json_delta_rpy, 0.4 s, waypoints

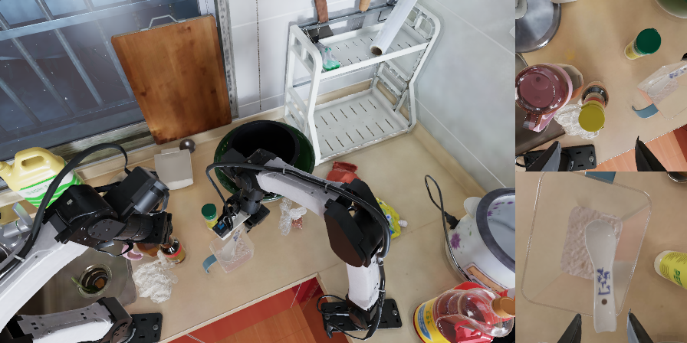R 232 -13 93, -18 25 -95, 71 71 5, 36. L 173 178 233, 33 -7 -94, -13 -99 3, 59. Camera -112 -47 875, 55 -2 -83, -5 -100 -1

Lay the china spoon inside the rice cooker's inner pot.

{"right": {"position": {"x": 0.1, "y": -0.1, "z": 0.1}}, "left": {"position": {"x": 1.9, "y": 10.8, "z": -1.0}, "rotation": {"roll": 1.6, "pitch": -2.3, "yaw": 2.0}}}
